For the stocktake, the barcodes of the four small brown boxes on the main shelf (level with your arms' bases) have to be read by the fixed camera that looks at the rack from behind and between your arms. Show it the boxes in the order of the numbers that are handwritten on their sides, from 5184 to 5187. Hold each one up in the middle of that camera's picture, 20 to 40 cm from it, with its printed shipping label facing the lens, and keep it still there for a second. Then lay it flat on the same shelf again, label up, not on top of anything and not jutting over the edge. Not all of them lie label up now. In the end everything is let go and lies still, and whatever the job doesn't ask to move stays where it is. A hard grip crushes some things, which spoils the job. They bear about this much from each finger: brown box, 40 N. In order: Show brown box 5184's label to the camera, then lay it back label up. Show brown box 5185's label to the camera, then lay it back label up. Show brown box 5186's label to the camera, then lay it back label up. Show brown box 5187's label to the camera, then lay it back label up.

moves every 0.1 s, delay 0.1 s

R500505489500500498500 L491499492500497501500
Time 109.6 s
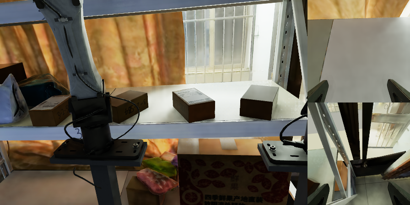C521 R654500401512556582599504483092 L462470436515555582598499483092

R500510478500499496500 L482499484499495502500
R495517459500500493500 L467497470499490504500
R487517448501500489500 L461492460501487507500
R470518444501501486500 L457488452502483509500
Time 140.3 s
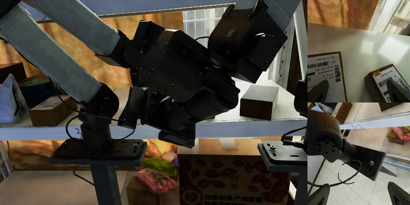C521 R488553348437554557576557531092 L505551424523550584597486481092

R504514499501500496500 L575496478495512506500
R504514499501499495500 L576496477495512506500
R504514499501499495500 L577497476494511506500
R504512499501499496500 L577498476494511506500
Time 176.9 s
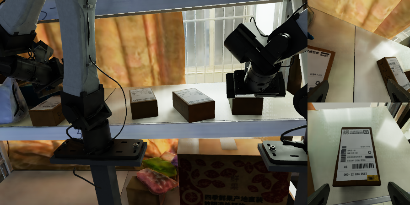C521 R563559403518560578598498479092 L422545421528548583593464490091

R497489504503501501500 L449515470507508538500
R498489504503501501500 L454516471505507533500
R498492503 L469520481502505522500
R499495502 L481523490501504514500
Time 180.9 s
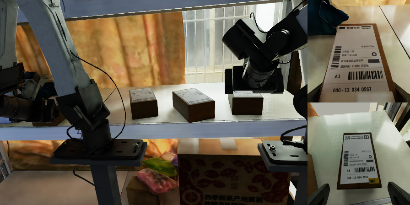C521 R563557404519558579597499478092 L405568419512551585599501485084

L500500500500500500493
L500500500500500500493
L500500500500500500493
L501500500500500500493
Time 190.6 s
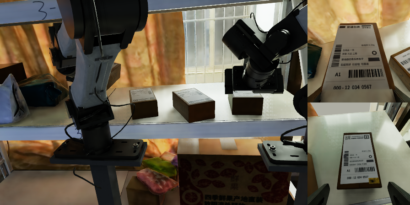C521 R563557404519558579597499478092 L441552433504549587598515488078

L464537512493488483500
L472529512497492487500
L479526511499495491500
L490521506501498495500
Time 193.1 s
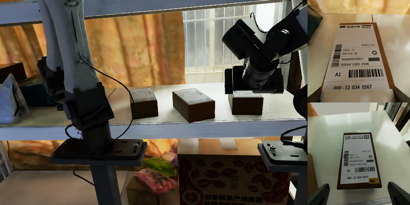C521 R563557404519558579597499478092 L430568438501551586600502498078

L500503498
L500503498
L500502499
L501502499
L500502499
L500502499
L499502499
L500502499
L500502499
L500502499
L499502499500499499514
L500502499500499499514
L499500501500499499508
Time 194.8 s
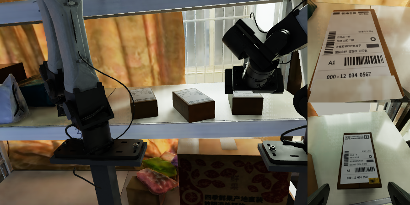C521 R562557404518558579598499478092 L432571436501554584600500498091

R479485500504491498500 L493475507506501504500
R460482495506483498500 L494467503506501504500
R447481490507478498500 L493463500506501504500
R438490482506474498500 L494462497505501504500
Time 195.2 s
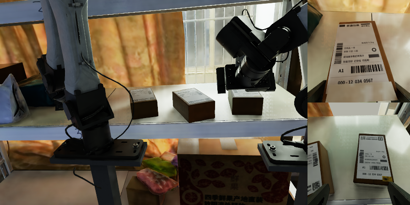C521 R550553402502555583600499498092 L431565435500553585600501499091

R435495479506473499500 L496464494504502503500
R452507487504480499500 L499476492502502501500
R471517497502488498500 L501485492501502500500
R490522504500495496500 L501492496
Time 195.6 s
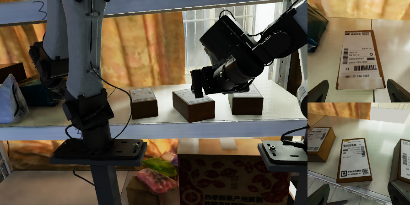C521 R529552398478548585597503523092 L431558431500554584600500500091

R500526503498498495500 L500492500502502501500
R505520502498499496500 L499492503503502501500
R507515500498500496500 L499493503503501501500
R508512499498500496500 L499493503503501501500
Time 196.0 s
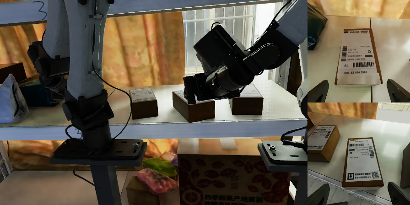C521 R527555399477549584597502525092 L431558431501554584600500499091

R508511499498500497500 L499493502
R508511499498501497500 L499494502
R508511498498501497500 L499495502
R506508499 L499497502
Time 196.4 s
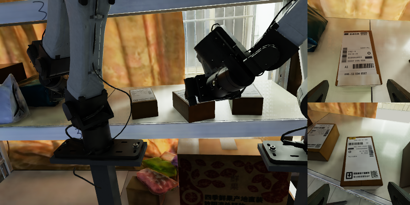C521 R528557399478550584597501525092 L431557431501552585600500499091

R504505499 L499498501
R502503500
R501502499
hold
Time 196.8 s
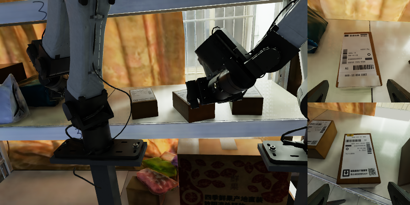C521 R529558399479551583597499525092 L431556432501552586600500499091

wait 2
R500503502
R500507503500499499500
R499510504
R499510504
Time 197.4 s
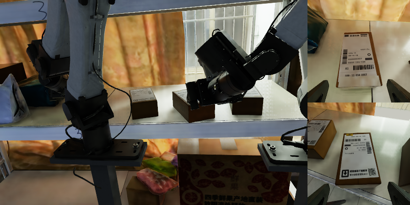C521 R529560400479551584597500525092 L431556432501552586600501499091

R498509505
R498508506
R498509505
R499509505
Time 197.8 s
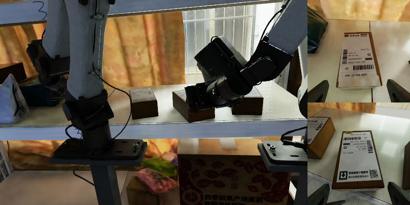C521 R529563401479551584597500525092 L431556432501552586600501499091

R498511506
R498513508
R497514510500499499500
R497515511500500499500
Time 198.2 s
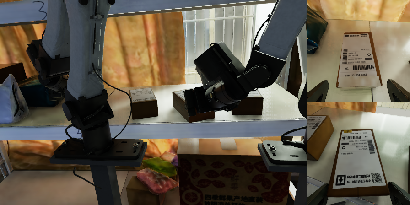C521 R528566404479550584597501524092 L431556432501552586600501499091

R498510507
R498505503
R497499502
R497498502
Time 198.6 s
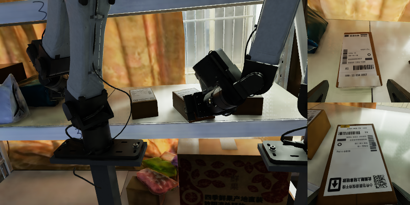C521 R528569405480551584597499524092 L431556432501552586600501499091

R497498502
R497498502
R498498502
R498498502
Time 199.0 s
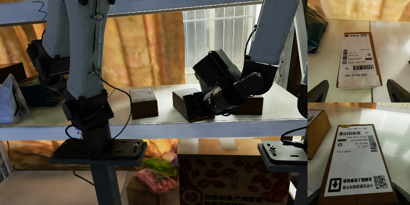C521 R528569405480551584597499524092 L431556432501552586600501499091

R498498502
R498498501
R498498501
R498498501
R498498501
R498498501
R498498501
R499499501
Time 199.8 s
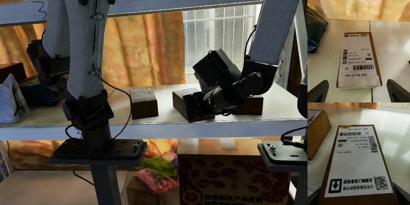C521 R528569406479550584597499524092 L431556432501552586600501499091

hold
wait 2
R499500500500500500495
R499500500500500500495
R500500500500500500493
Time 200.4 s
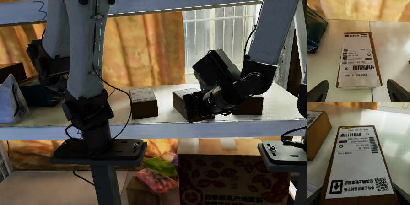C521 R527569406479550584597500525086 L431556432501552586600501499091

R500500500500500500493
R501501500500500500493
R501500500500500500493
R501501500500500500495
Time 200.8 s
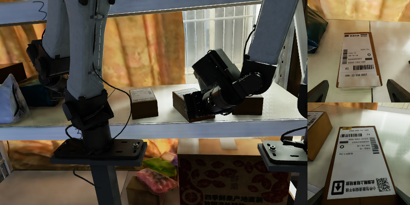C521 R527569406479550584597500525083 L431556432501552586600501499091

R501500500500500500495
R502491501501501500506
R502482502502501500500
R503466495508500494500
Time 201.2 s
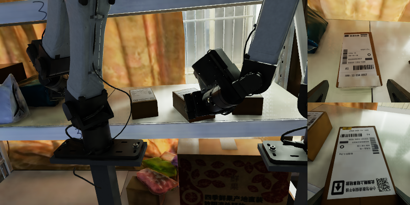C521 R529567405480552583597497525083 L431556432501552586600501499091

R502453489515498490500
R497444476525493485500
R497445465531489481500
R499459454531486476500
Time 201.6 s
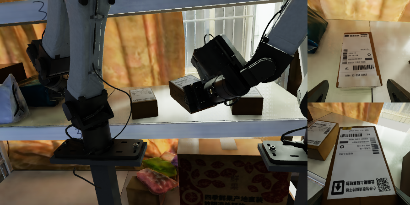C521 R524553397472537589592484535083 L431556432501552586600501499091

R503472450529485472500
R501479449528483472500
R499480449528481474500
R499482448529480474500
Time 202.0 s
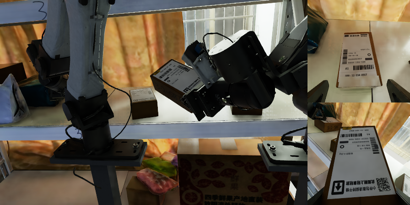C521 R519545377453521586572452551083 L431556432501552586600501499091

R499484448530479474500
R499486447530476475500
R498489446531474476500
R494490446529472478500
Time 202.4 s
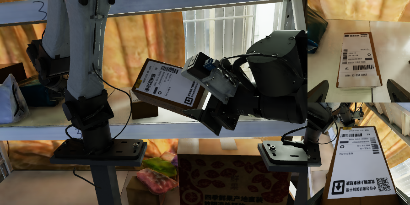C521 R514540356429512569539425553083 L431556432501552586600501499091

R490492447528472478500
R488491457523476483500
R484486461516478488500
R486484470511483493500
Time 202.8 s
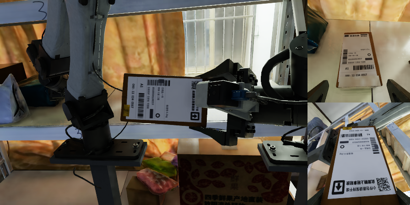C521 R511538341414512550510409540083 L431556432501552586600501499091

R488484475507486496500
R493488483503491498500
R496489488501495500500
R498491492499497502500
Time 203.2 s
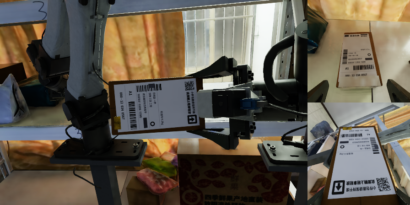C521 R508537337410514542501406534083 L431556432501552586600501499091

R499492494498498502500
R499493495498498502500
R499493495498498502500
R499493496498499502500
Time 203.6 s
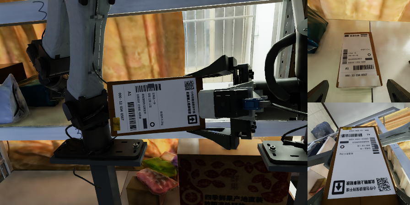C521 R508536336410514541501406534083 L431556432501552586600501499091

R499495497
R499497499
hold
hold
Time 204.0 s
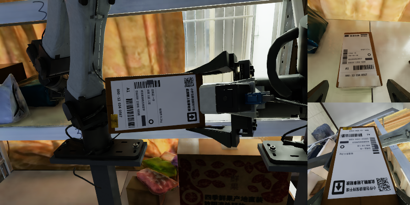C521 R508535335409513540502406535083 L431556432501552586600501499091

hold
hold
hold
hold
hold
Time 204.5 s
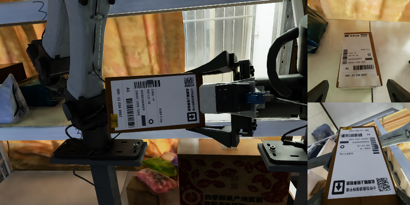C521 R508535335409513540502406535083 L431556432501552586600501499091

hold
hold
hold
hold
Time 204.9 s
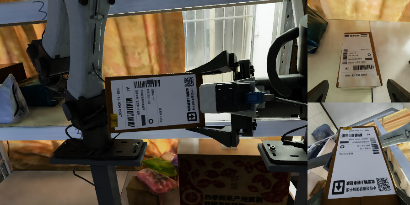C521 R508535335409513540502406535083 L431556432501552586600501499091

hold
hold
hold
hold
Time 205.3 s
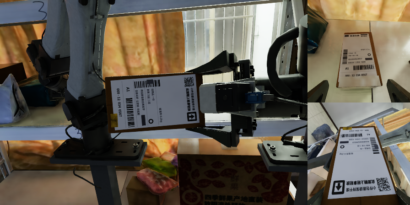C521 R508535335409513540502406535083 L431556432501552586600501499091

R505501510495507504500
R510503520491513508500
R517506536485522514500
R523511547482528517500
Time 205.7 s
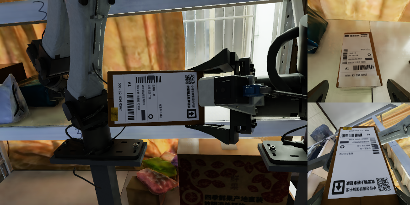C521 R509533338412510546512411543083 L431556432501552586600501499091

R525520559480532518500
R524523564478533519500
R520525565477533520500
R517527563476531520500
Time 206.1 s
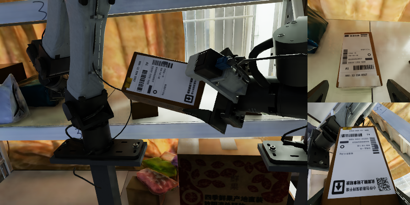C521 R514536357431509572546428553083 L431556432501552586600501499091

R515529561476530519500
R513529558475528520500
R510526555474526523500
R506523554474526526500
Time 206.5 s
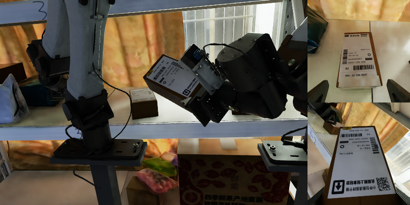C521 R519544379460519590575450544083 L431556432501552586600501499091

R506527554474525525500
R506531554474524525500
R506535552475523524500
R506537550476522523500
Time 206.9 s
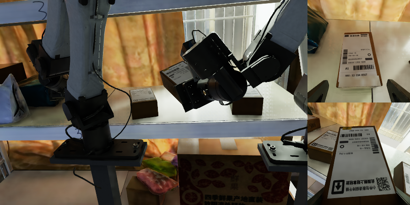C521 R522552399484535592595480524083 L431556432501552586600501499091

R507537542479519518500
R509535536483516515500
R507532520489510508500
R506529508494505503500
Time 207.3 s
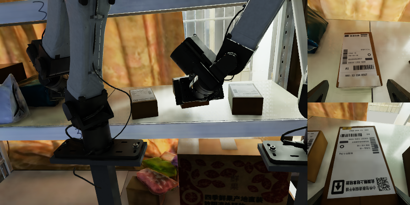C521 R524563413495550586600500506083 L431556432501552586600501499091

R503524501
R505522499
R508518498499501497500
R510514497499501496500
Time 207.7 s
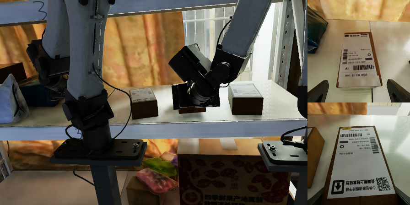C521 R522566414494550586600503505083 L431556432501552586600501499091

R512512495498501496500
R514512494497501495500
R513512494497501495500
R513512495498501495500
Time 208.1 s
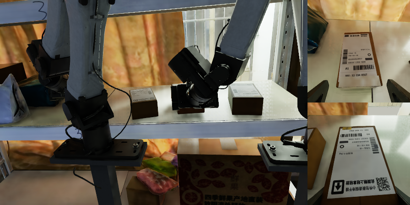C521 R522567414493550587600504506083 L431556432501552586600501499091

R512510495498501495500
R509507497499501496500
R505503499
R505503499
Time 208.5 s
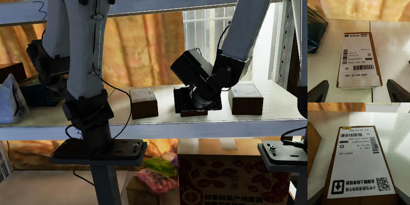C521 R524568413495551586600501505083 L431556432501552586600501499091

R504503499
R503502499
R502502499
R501502499
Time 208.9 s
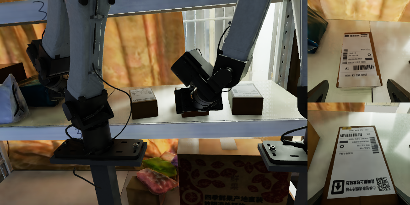C521 R525569413496551586600500504083 L431556432501552586600501499091

hold
hold
hold
R500501500499500500514
R500501500499500500509
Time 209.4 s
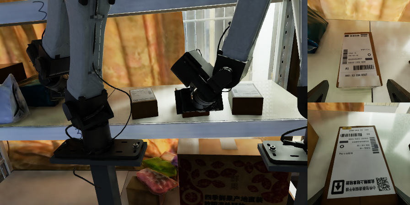C521 R525569413497551586600499504089 L431556432501552586600501499091

R499500500499500500506
R498498500
R497498501
R497497501
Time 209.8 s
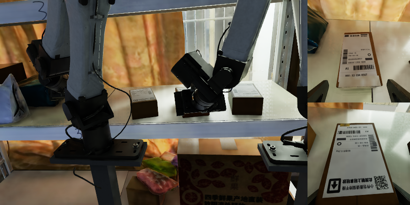C521 R526570413498552585600498504092 L431556432501552586600501499091

R492486499502499504500
R487475496503498506500
R486462493504499508500
R485452491505500509500
